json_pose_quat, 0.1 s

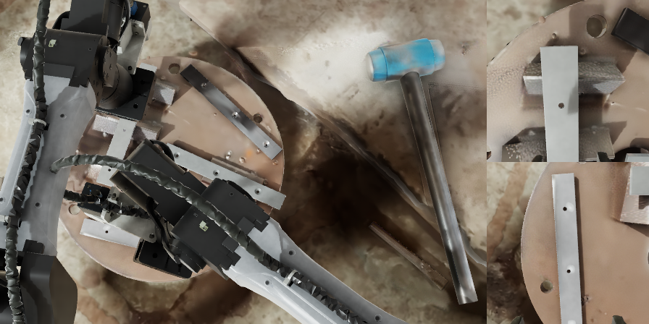R 235 106 167, 7 37 -93, 96 -28 -4, 54. L 426 153 138, 18 -13 -97, -29 -95 8, 33. Camera 87 0 1049, 27 0 -96, 0 -100 0
{"right": {"position": [0.235, 0.106, 0.167], "rotation": [0.128, -0.789, -0.584, -0.140], "gripper": 0.054}, "left": {"position": [0.426, 0.153, 0.138], "rotation": [0.053, 0.983, -0.142, 0.099], "gripper": 0.033}}

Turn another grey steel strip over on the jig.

{"right": {"position": [0.236, 0.111, 0.160], "rotation": [0.096, -0.785, -0.597, -0.133], "gripper": 0.055}, "left": {"position": [0.415, 0.152, 0.171], "rotation": [0.098, 0.979, -0.132, 0.118], "gripper": 0.031}}
